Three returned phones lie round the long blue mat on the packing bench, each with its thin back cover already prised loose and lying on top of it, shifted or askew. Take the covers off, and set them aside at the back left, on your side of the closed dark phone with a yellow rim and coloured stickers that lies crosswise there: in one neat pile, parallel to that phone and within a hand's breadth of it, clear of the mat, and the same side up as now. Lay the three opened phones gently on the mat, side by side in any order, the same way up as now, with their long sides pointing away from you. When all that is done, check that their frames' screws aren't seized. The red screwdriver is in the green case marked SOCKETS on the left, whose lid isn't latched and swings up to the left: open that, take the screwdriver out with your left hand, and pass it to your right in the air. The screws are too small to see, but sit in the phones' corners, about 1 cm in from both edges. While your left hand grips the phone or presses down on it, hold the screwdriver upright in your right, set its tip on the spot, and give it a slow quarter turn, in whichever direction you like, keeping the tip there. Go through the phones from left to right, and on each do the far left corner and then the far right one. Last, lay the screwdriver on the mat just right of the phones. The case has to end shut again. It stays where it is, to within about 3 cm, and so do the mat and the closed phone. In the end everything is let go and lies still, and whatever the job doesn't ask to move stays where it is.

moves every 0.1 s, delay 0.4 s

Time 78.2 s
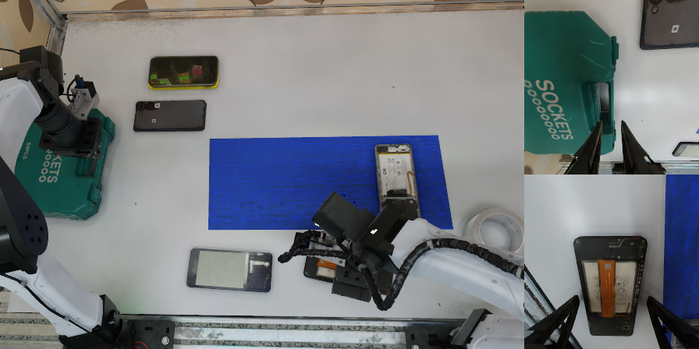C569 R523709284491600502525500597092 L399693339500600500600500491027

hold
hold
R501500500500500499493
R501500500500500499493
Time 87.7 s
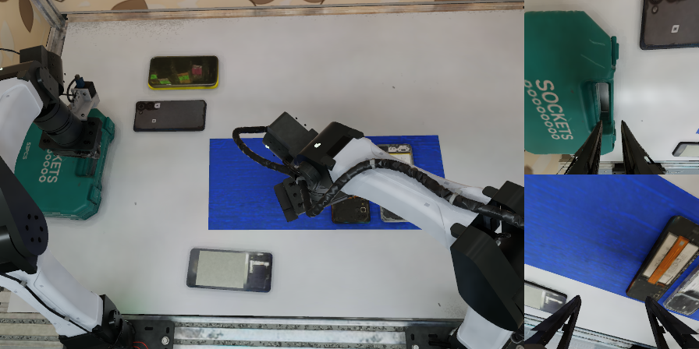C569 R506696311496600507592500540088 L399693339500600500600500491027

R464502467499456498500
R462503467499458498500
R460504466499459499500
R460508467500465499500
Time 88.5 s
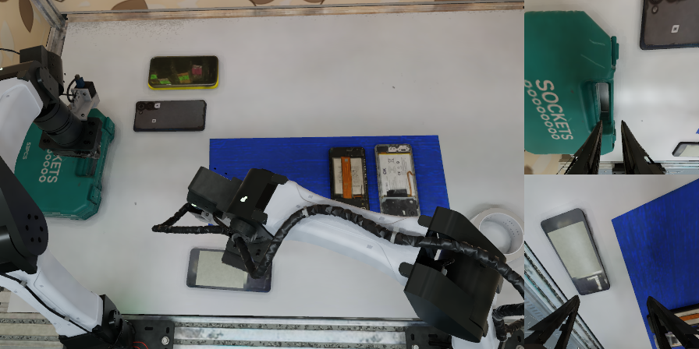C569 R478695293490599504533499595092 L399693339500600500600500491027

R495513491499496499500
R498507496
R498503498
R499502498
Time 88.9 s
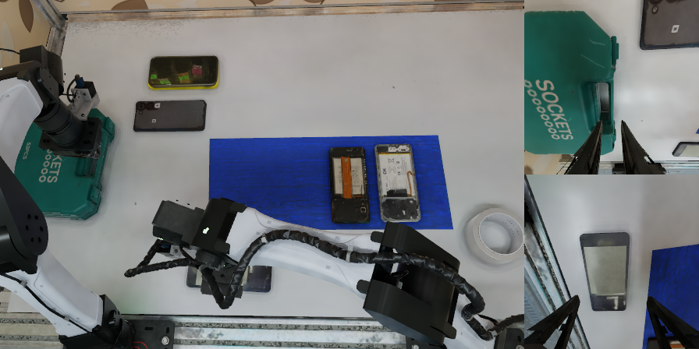C569 R467700285491600502512499599092 L399693339500600500600500491027

R500502497
R500502497
R500502497
R500503497
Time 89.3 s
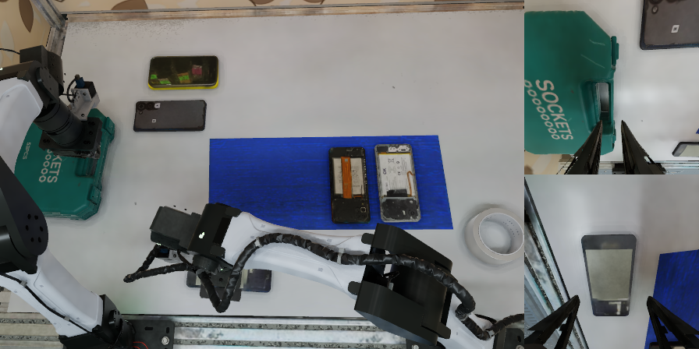C569 R466702284492600502511499599092 L399693339500600500600500491027

R500502497
R501502498
R502503498
R502503499
R502502500
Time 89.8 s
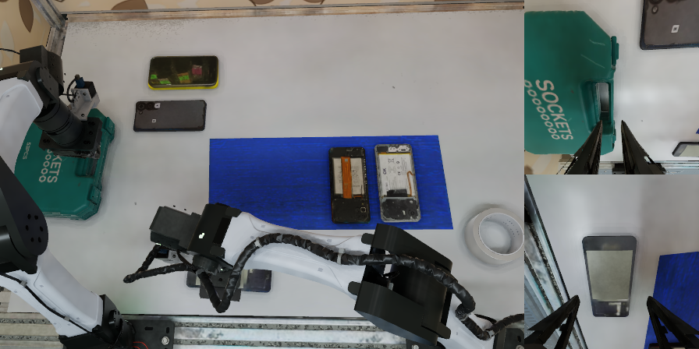C569 R466702284491600502510499600092 L399693339500600500600500491027

hold
hold
hold
R499505500500500501500
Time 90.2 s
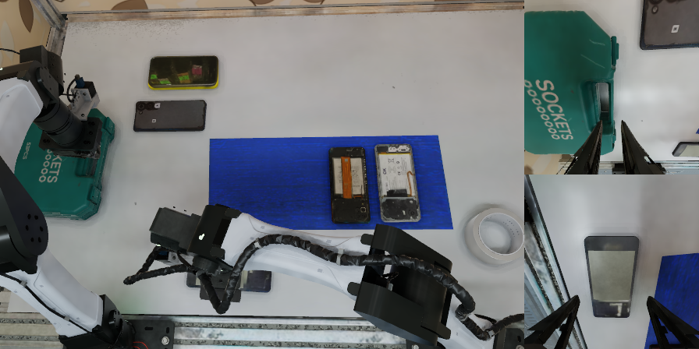C569 R466702284491600501509500600092 L399693339500600500600500491027

R497509500500500502500
R499515499
R500518500500500501500
R499517500
R497514501
R497510501501500501500
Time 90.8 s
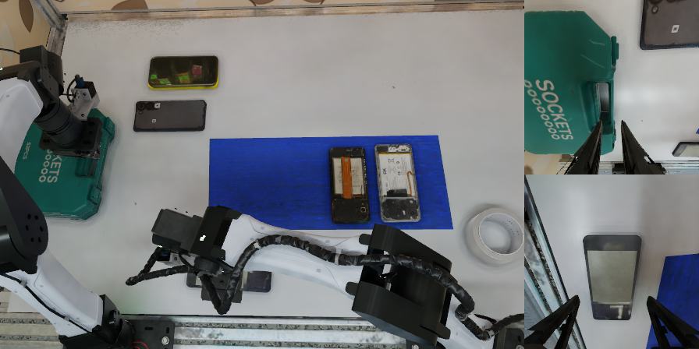C569 R466704283491600501509500600092 L399693339500600500600500491027

R498507501
R499504500
R499502500
hold
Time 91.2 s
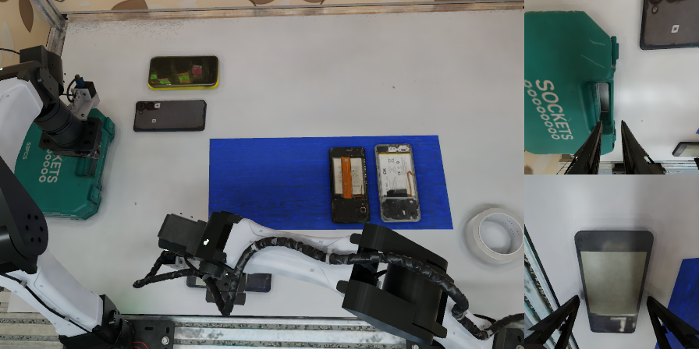C569 R467710283492600500509500600092 L399693339500600500600500491027

hold
hold
hold
hold
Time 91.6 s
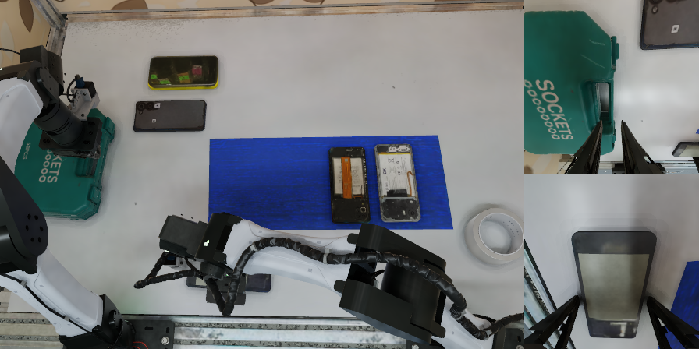C569 R467711283492600500509500600092 L399693339500600500600500491027

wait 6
R499501500500500500493
R499502500500500500493
R500501500500500500486
R500501501500501500486
R501501501500501499486
R502502501500501499486
R502502501500500499493
R502501501500500499493
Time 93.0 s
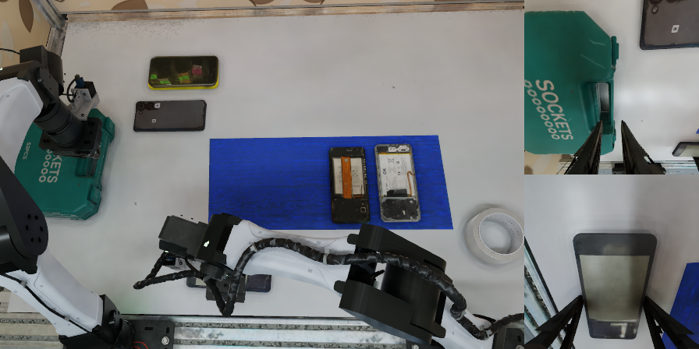C569 R466711283491600500509500600078 L399693339500600500600500491027

R502502501500500499493
R501501501
R501501501
R501501501
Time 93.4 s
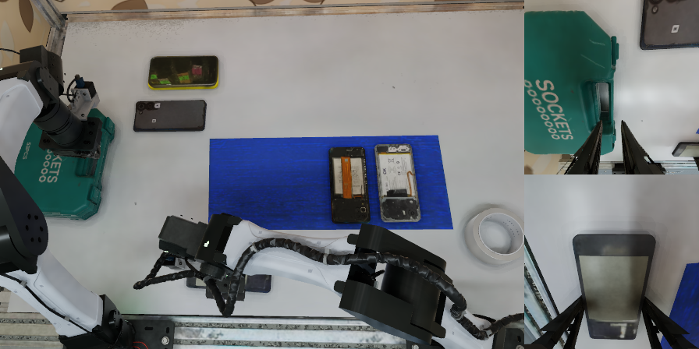C569 R466711283491600500509500600075 L399693339500600500600500491027

R501501501
R501501501
hold
R503499500500500498490
R504496499
R508490497499500496490
R511483496498500495490
R514467508499509497490
R515452519500518500490
R518449531502529503490
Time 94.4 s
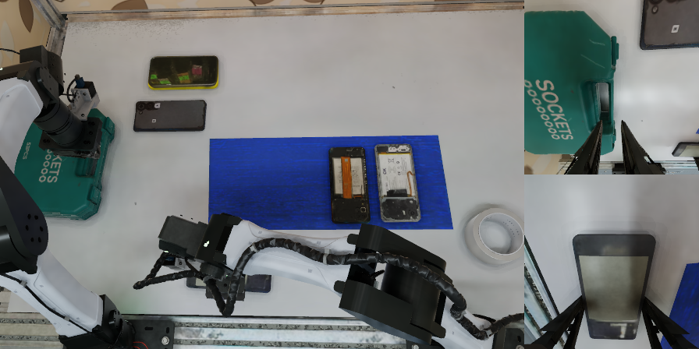C569 R466711283491600500509500600075 L399693339500600500600500491027

R519446541503537506490
R521449542505541507490
R521454539505543507490
R520461534505543507490
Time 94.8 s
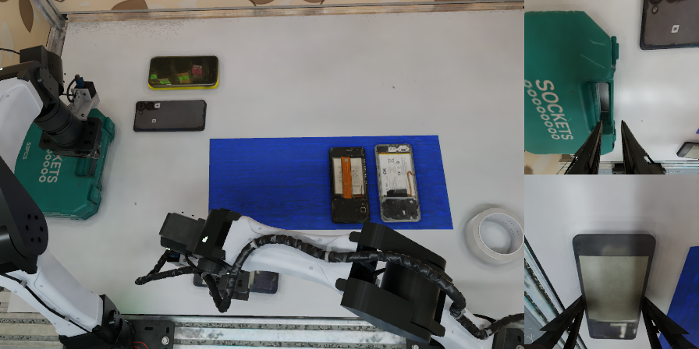C569 R471709284498600498516502599075 L399693339500600500600500491027

R522468532504544506490
R524472531504544505490
R523472533505544505490
R523473534506544505490
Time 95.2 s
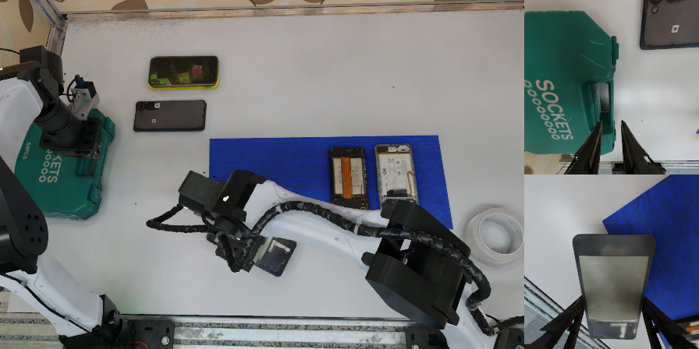C569 R478702296497600501553501585075 L399693339500600500600500491027

R523473535506544505490
R525476537506543505490
R526478540506542505490
R524484542507534506490
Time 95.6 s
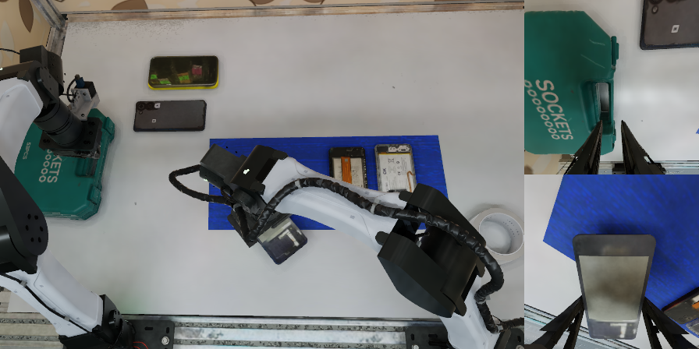C569 R486702305499600502583499555075 L399693339500600500600500491027

R522491543508527506490
R517500534507517505490
R513508526506510503490
R507508515504505502490
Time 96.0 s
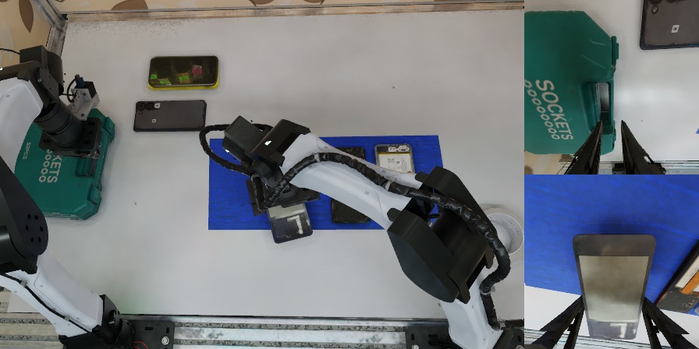C569 R495702316501600504598498517075 L399693339500600500600500491027

R503506508503502501490
R499497506504501501490
R498491507505501502490
R497488507505501502490
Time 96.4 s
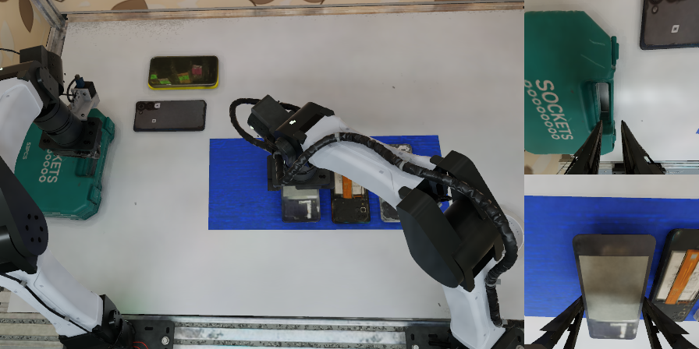C569 R502705324500600505600500499075 L399693339500600500600500491027

R498488507505501502490
R498488506504501502490
R499488507504501502490
R499488506504501502490
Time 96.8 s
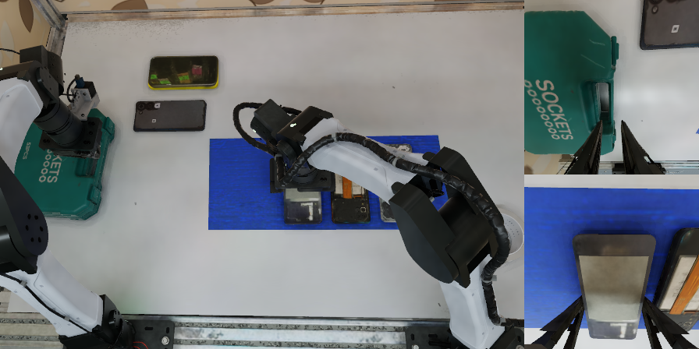C569 R503709324501600505600499498075 L399693339500600500600500491027

R498489505504501502490
R498489504504501502490
R498489503503500502490
R498490502
R499494501
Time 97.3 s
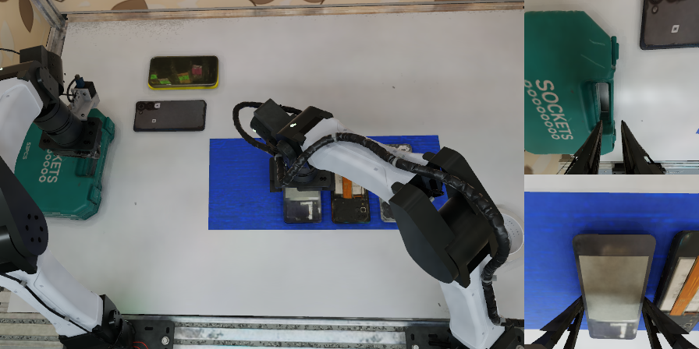C569 R503709325501600506600499498075 L399693339500600500600500491027

hold
hold
hold
hold
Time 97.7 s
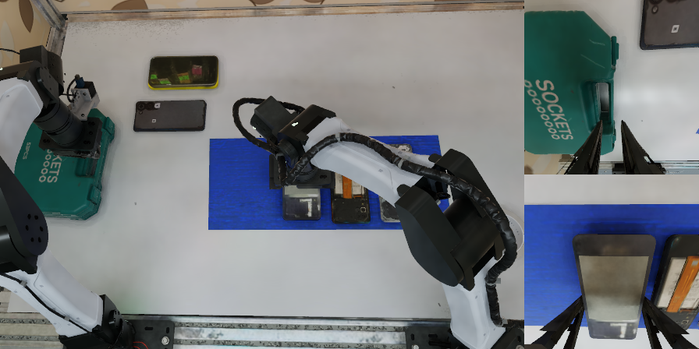C569 R503706326500600509600500497075 L399693339500600500600500491027

R500503500
R499505501
R499508501
R499511500
R500513499
R501514498
R502513499
R501510500
R500508500499500499515
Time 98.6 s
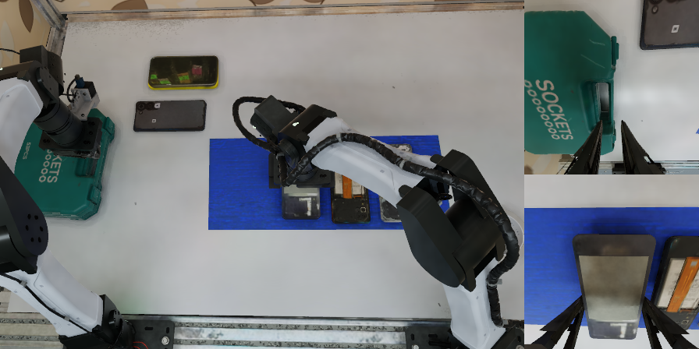C569 R503706326499600509600501497075 L399693339500600500600500491027

R500508500499500499515
R500508499499500499511
R500508499
R501508499
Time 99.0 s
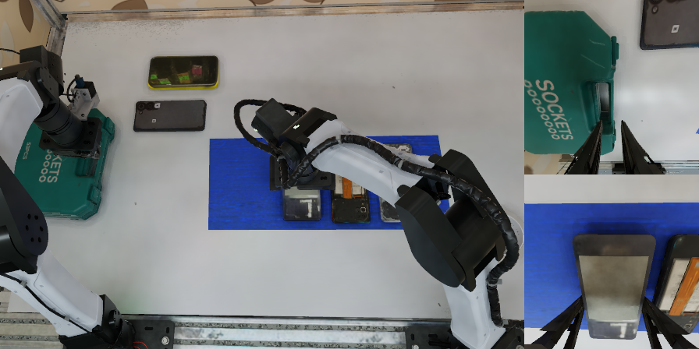C569 R503708326499600509600501497076 L399693339500600500600500491027

R502508498
R502508498
R502507498
R502504498
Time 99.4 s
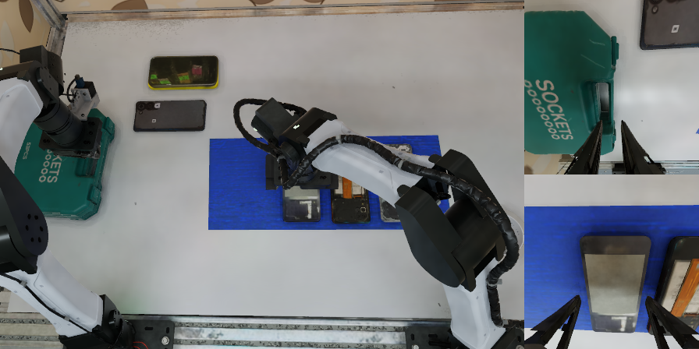C569 R502708326499599510600502497088 L399693339500600500600500491027

R501502499
hold
hold
R501497498 L499505504502500500500
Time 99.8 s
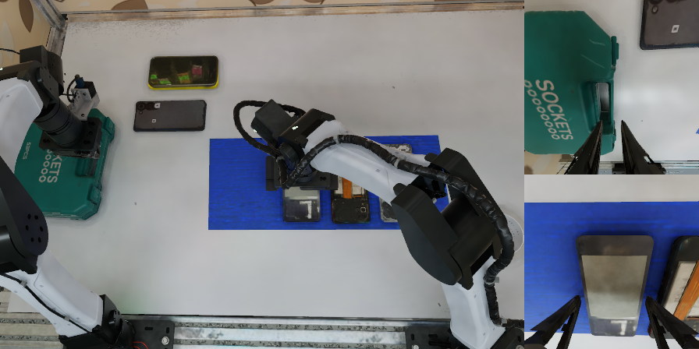C569 R503709326500600509600501497088 L399693339500600500600500491027

R502493497499500499500 L498509507503500501500
R503489497 L498517505
R504484497498500499500 L499524502500500500500
R504475496498500498500 L500524499
R503466497 L499522501
R499457501 L500517500
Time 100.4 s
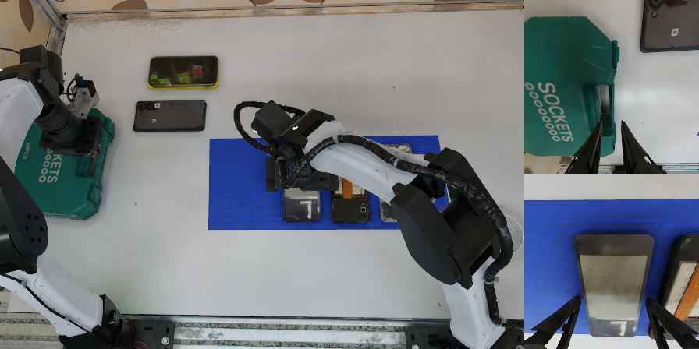C569 R503710326500600508600500497088 L399694340499600502600501491027

R497452503502500502500 L500514499500500500500
R495454505503500504500 L500511499
R496459504504500504500 L500508499
R498469502503500503500 L500507499499500500495
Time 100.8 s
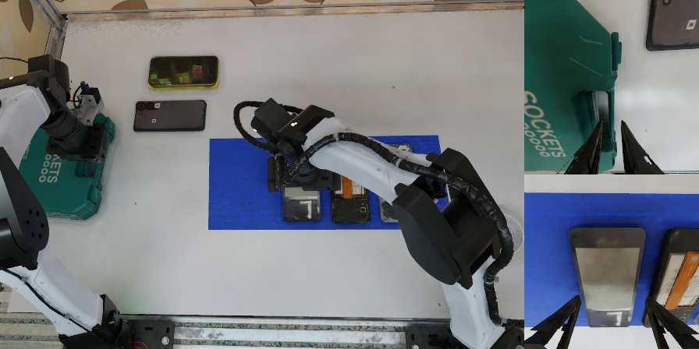C569 R504707324503600505600497497088 L399700340500600501600500491027

R498475501503500503500 L500506499499500500495
R498478501503500503500 L500506498499500500493
R498478502503500503500 L500506498499500500493
R498478502503500503500 L500505498499500500493
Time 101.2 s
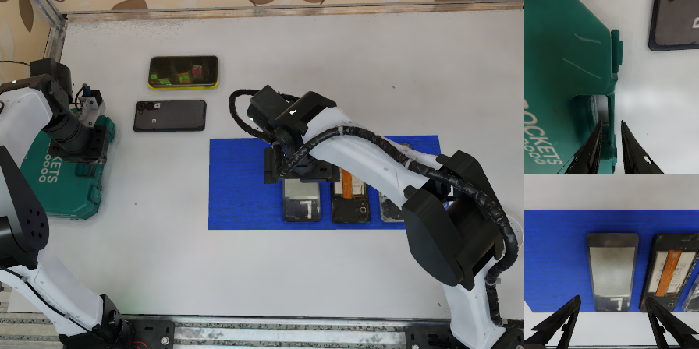C569 R503699326502600506600498497088 L399701340500600502600501491026

R498478502503500503500 L500503499499500500493
R497480503503500504500 L500501500500500500494
R498486502503500503500 L499500500500500500495
R499495501 L500500500500500500495
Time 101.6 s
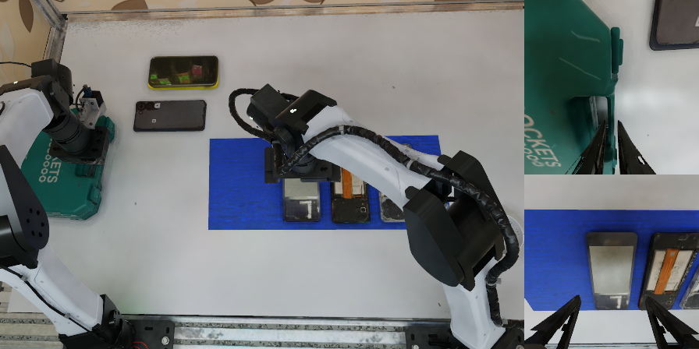C569 R503699325503600506600497497088 L399702340500600501600500491017

L501500500500500500495
R500505499 L500500500500500500495
R500505499 L500500500500500500495
R500504499 L500500500500500499495
